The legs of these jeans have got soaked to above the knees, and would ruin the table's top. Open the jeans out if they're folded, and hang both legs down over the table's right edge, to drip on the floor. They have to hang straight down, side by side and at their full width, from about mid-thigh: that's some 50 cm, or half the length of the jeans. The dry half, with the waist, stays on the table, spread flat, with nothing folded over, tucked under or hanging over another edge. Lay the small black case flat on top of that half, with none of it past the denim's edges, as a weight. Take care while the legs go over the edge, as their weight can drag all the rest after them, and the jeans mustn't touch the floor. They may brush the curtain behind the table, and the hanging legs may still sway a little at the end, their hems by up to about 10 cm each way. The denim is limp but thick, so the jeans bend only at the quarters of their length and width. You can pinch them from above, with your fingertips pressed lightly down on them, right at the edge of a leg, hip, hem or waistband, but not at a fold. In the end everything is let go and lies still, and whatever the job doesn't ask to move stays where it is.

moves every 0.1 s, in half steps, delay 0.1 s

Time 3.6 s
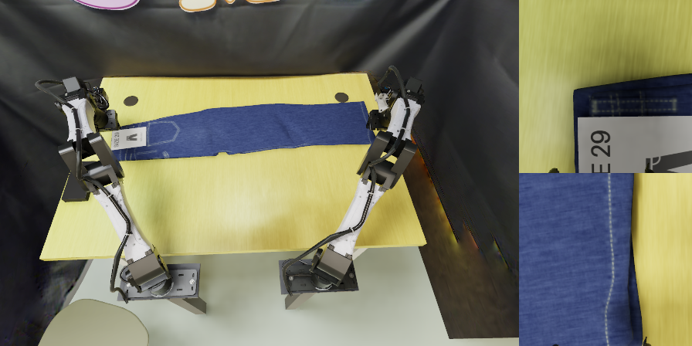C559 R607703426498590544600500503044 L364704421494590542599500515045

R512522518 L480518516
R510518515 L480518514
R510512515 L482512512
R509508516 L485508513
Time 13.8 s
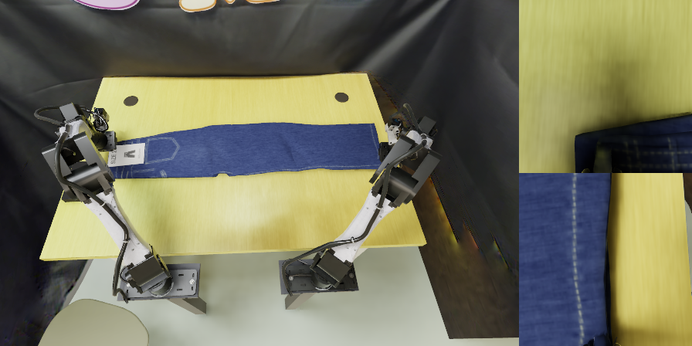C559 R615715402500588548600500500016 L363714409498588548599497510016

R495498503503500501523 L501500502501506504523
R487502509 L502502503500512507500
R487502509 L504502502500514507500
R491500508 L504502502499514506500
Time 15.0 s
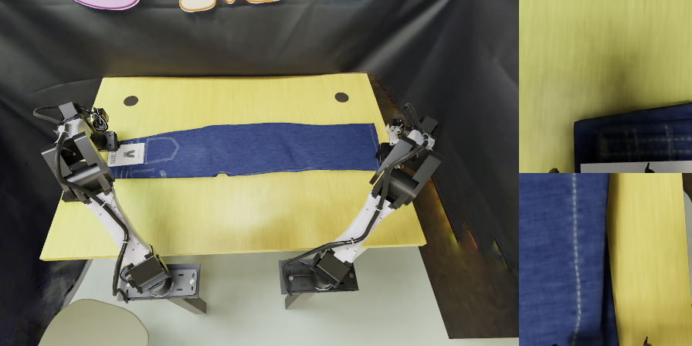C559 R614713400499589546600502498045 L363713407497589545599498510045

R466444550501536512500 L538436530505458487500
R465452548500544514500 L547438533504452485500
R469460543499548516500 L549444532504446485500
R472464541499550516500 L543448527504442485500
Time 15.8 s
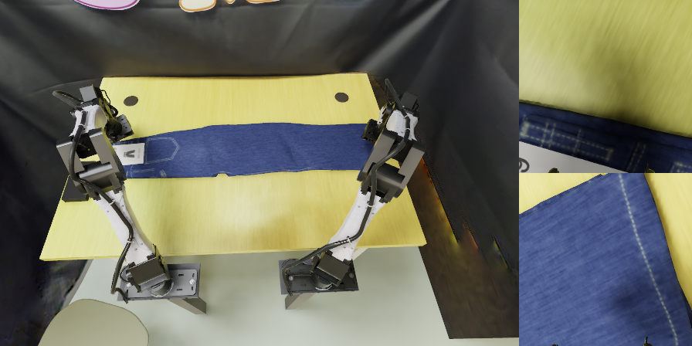C559 R599703412500590545592518465045 L378706413494592540586485548045

R474500537494552516500 L536472524503442483500
R473510535492552517500 L536480524502442482500
R473520535491552518500 L538490520499440481500
R472528534489552520500 L538500520499440481500
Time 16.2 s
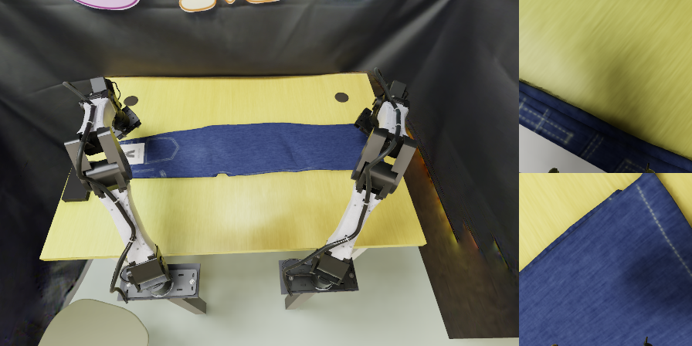C559 R592698418501590544580526446045 L384701416492592538570478568045

R473530535489552520500 L540512519496440481500
R472526536489552520500 L540522516494442480500
R472524536491552518500 L540522519494440480500
R472524536491552518500 L538520520494440480500
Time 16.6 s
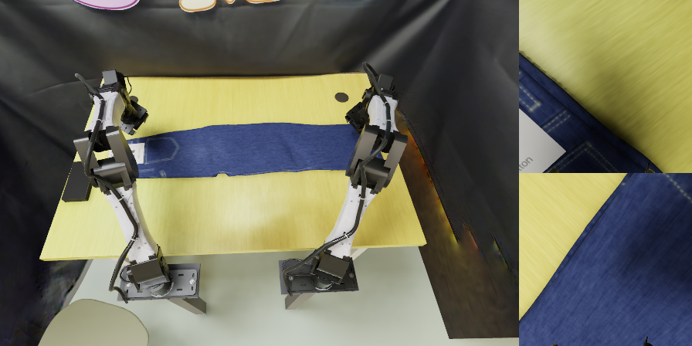C559 R585699423500591541563532429045 L391699419491593535549474583045

R472526536490552517500 L538518520495440482500
R472528536490552517500 L538518520496442481500
R472530536490552517500 L539522517495442482500
R473532535490552517500 L539524517495442482500
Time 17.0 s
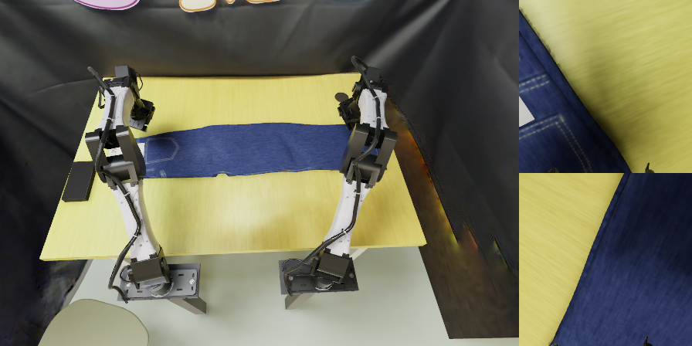C559 R577699428499592538542535416045 L398699422492595530524472593045

R472538536491550516500 L541530518495442482500
R471544535492546513500 L543532517495444482500
R479542526491538508500 L533530513495454486500
R483544521490530507500 L530532511496462491500
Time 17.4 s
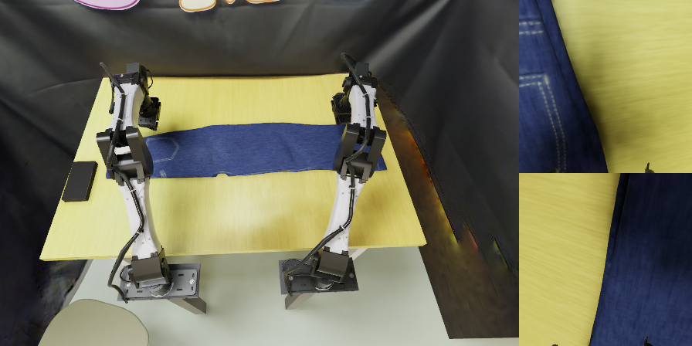C559 R571700433497593536520536409045 L405701424494596527499473596045

R491544518492526503500 L526534509495470493500
R492544517493522500500 L525536507494474495500
R493544515493518500500 L523536506494478495500
R495540513492514498500 L518534505495482496500
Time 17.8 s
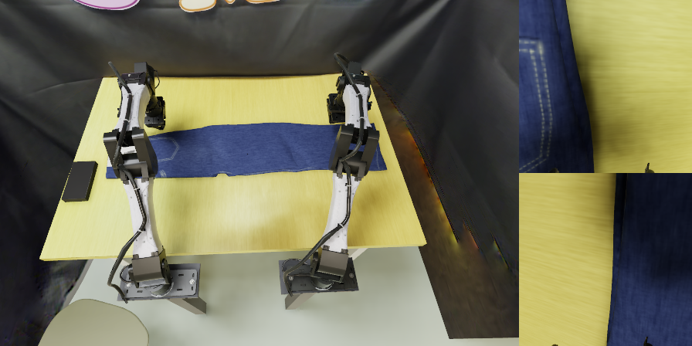C559 R567702436497593536509536407045 L409703426495596526485473595045

R497542509492512498500 L517532503493484497500
R500542510493512497500 L517532503493484497500
R498542508493512497500 L517534503493484497500
R500540510493512497500 L516534501493486497500
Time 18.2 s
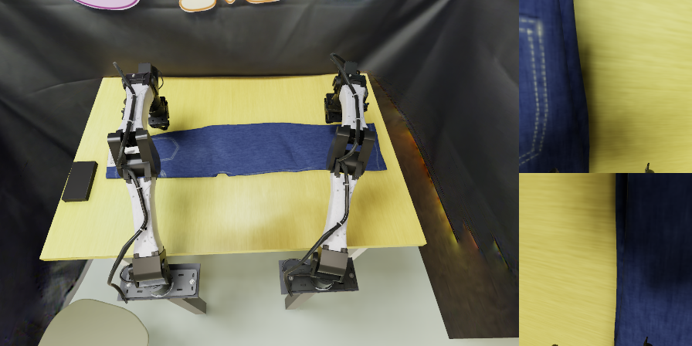C559 R565704438496594535504535406045 L411704427495597525479474594045

R502538506492508496500 L510528500494488499500
R504536502494506495500 L506526498496492501500
R507536500494504495500 L506522498496494501500
R509536499494504495500 L507524495494494502500
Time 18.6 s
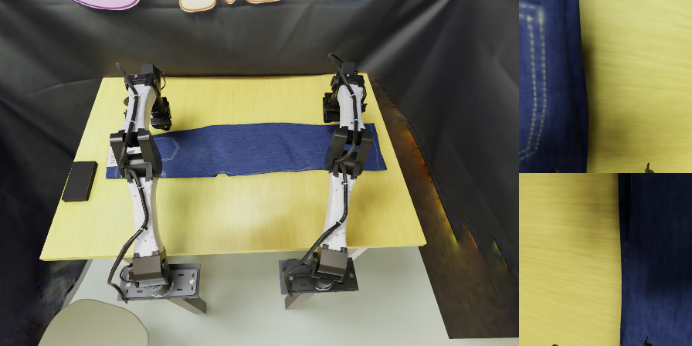C559 R564705439496594535501535406045 L412705428496597525476474594045

R509534496491504494500 L505524494493494500500
R509534496491504494500 L505524494493496500500
R506532498494504495500 L504522495494496502500
R504520499 L502516499
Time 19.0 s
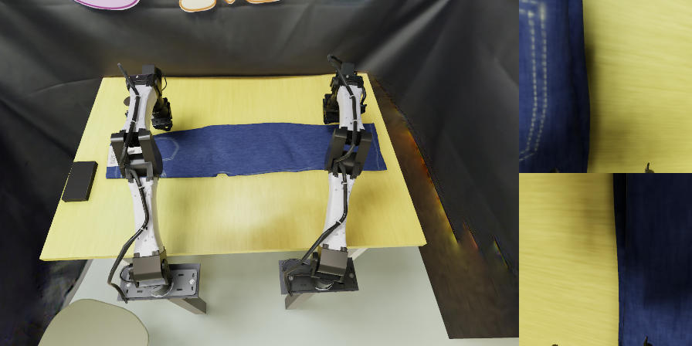C559 R565707439498594533501533406045 L413707428495597524475476594045

R502506499 L500504500
R502506499
R499506498
R499506498
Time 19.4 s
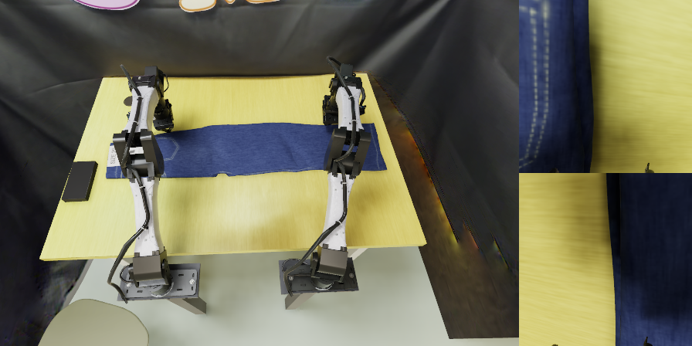C559 R565708439500594533500533406045 L413708428494597523474476594045

R499506498
hold
hold
hold
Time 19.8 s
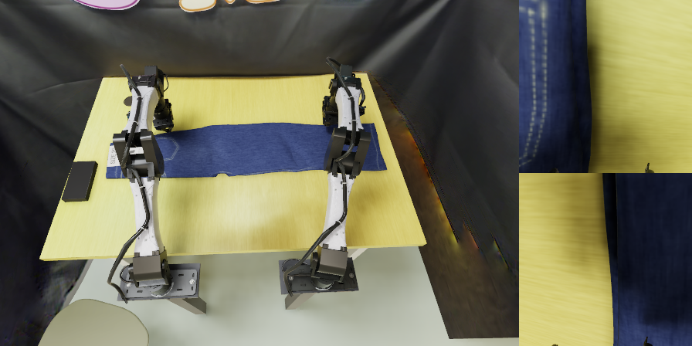C559 R565709439500595532500532405045 L413708428494597523474476594045

R499504498 L501506497
R499510498 L501512494
R498506497 L502518489
R499496498 L502506489
R500490500 L503488493
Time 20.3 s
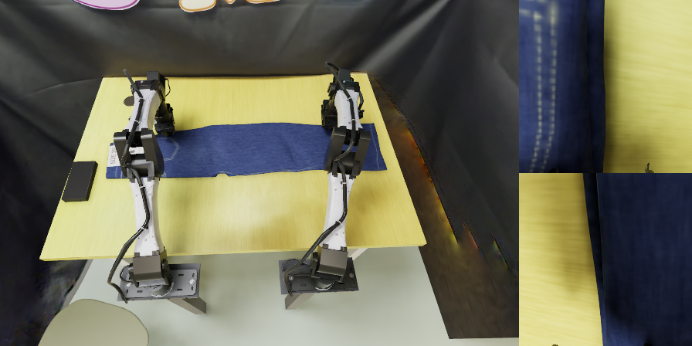C559 R565714438499595531500531405045 L413713427494598521474479594045

R500492500 L502490492
R500500500500500500500 L500500500500500500500
hold
hold
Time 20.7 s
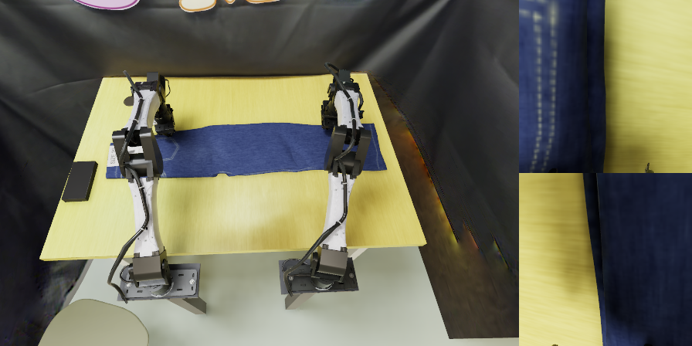C559 R565714438500595531500531405045 L413713427494597522474477594045

hold
hold
hold
hold
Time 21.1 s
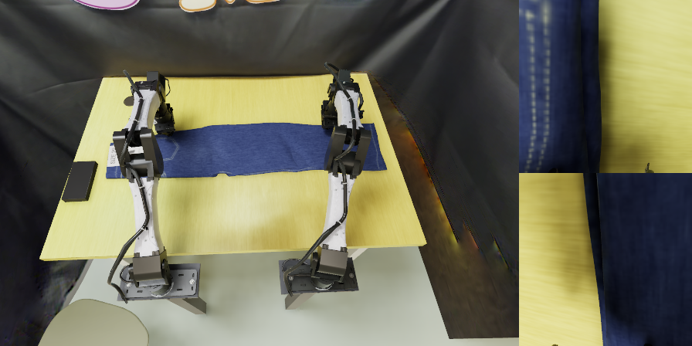C559 R565714438500595531500531405045 L413713427494597522474477594045

hold
hold
hold
R501504502502500499460 L501504494503500501460
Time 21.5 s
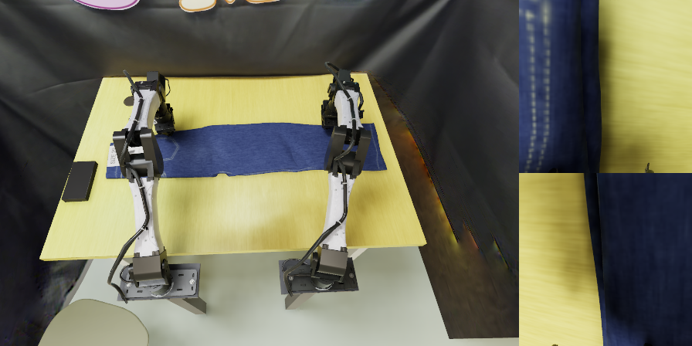C559 R565714438500595531500531405045 L413713427494597522474477594045

R501508502502500499460 L503508491503500501460
R500510500502500499479 L503506483503500501479
R501510497500500500491 L503502483500500500491
R502506496502500499492 L504502481497500499491
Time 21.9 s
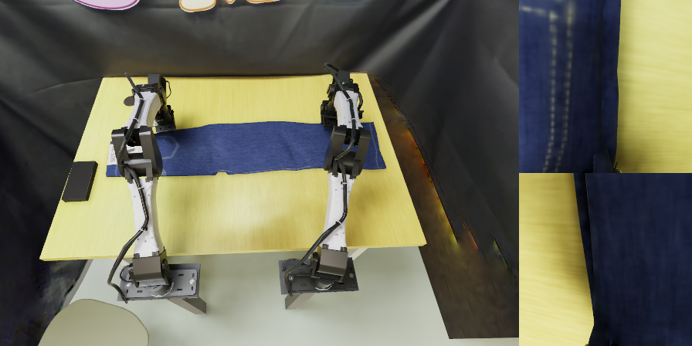C559 R565715439500595532500532405009 L413715427493597524474475593010

R501502497502500499492 L502502482496500498492
R501502494 L502502482
R500500493 L502502482
R500500493 L503502483
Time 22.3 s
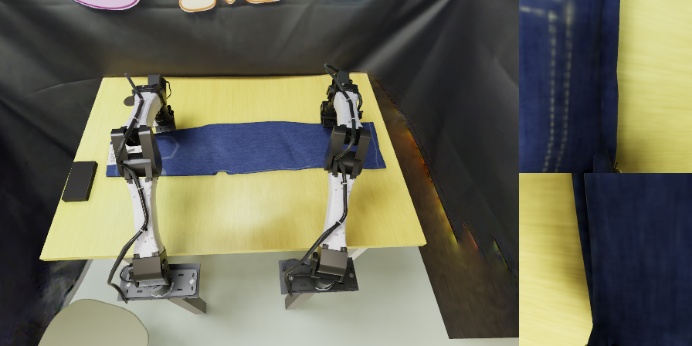C559 R565715439500595533501533405009 L413715427493597525475474593010

R500498493 L503502483
R500498493 L503502486
R502498492 L502502489
R502498492 L502502492
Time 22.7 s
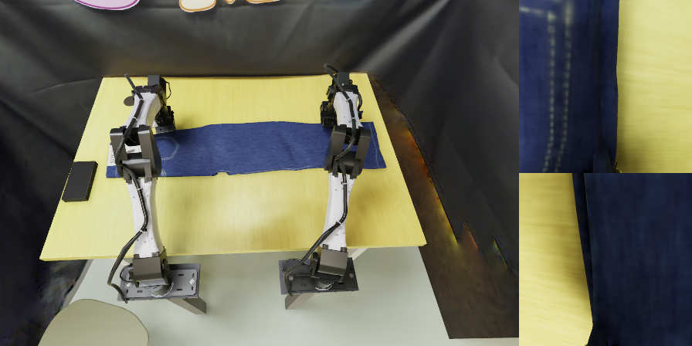C559 R565715439500594533502533406009 L413715426493597525475474593010

R501500494 L502502496
R501500494
R501500494
R501500494
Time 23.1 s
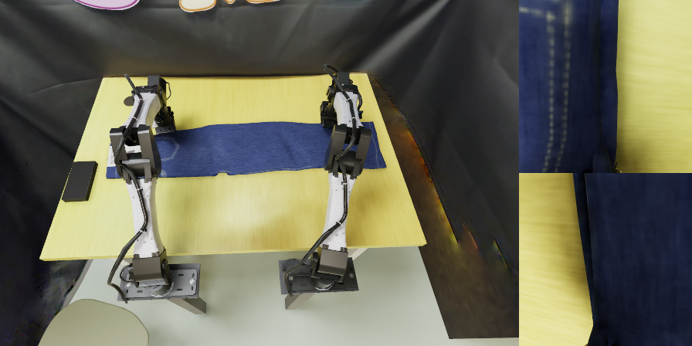C559 R565715439500594533502533406009 L413715426493597524475475593010

hold
hold
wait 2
R500486500 L500490500
R498474501 L500480500501500497492
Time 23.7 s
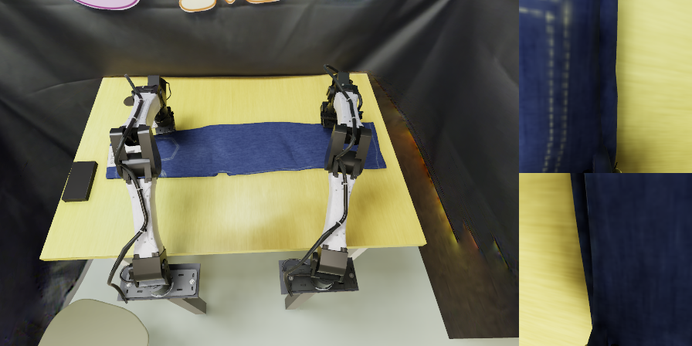C559 R565715438500594533502533406009 L413715425493597524475475594010

R500450500 L500462500504500495492
R500428507504500502492 L500442507510500493492
R498400511509500503492 L502414506515500490492
R498390511512500504492 L503388508520500486492
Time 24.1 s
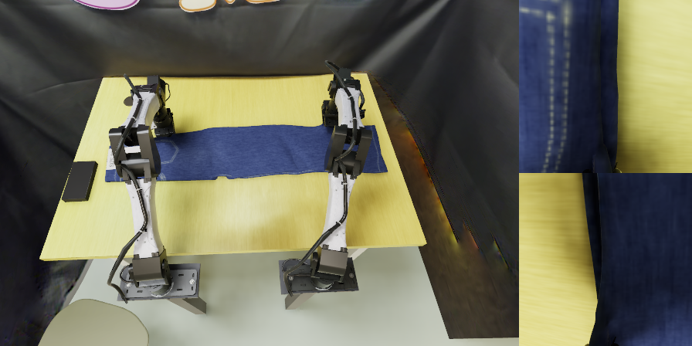C559 R565709434501596527501527404009 L413714422495598519475481595010

R499390498511500505492 L504364502524502486492
R499388488515500504492 L503352498529504485492
R501420497515502504492 L503380505526504489492
R498438508517500503492 L503418512522502493492
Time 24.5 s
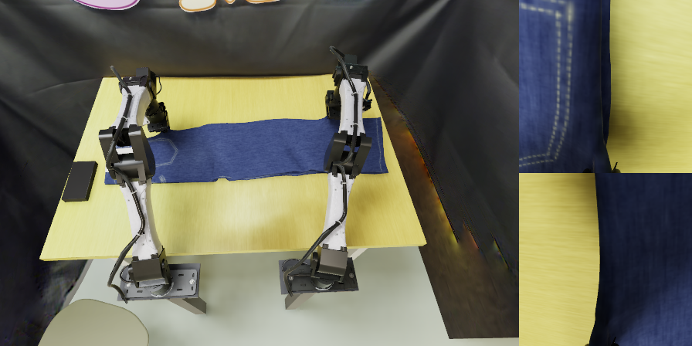C559 R565696430502597525502525403009 L413701418501598521474480595010

R499440516519500504492 L504452519517502496492
R499440516519500504492 L502464518515500497492
R499440516519500504492 L504464519515500497492
R497440514518500505492 L504462519515500497492
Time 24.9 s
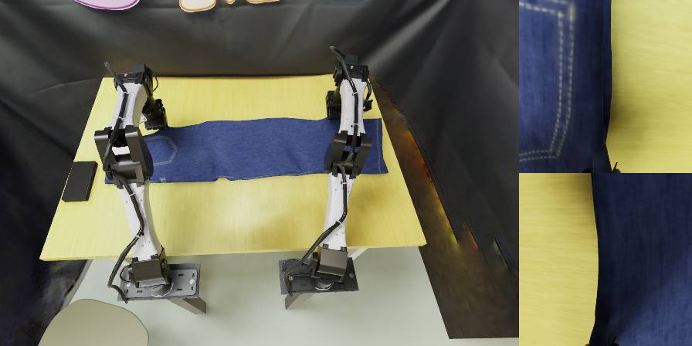C559 R565696430502597525501524403009 L413698417503597523475479594010

R497444514518500505492 L502460518515500497492
R493454512515498504492 L501462516513500498492
R494472509511498505492 L501472512509498499492
R495492506505498504492 L501484509
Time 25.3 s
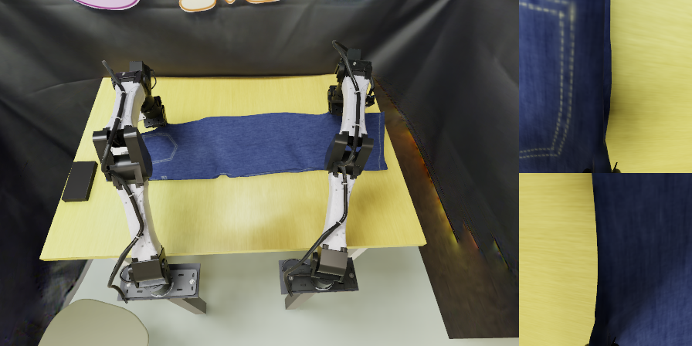C559 R566689431502595530501530405009 L414694418504596527475475594010

R493504505 L500492507
R494508502 L501498504
R496510498
R499510496
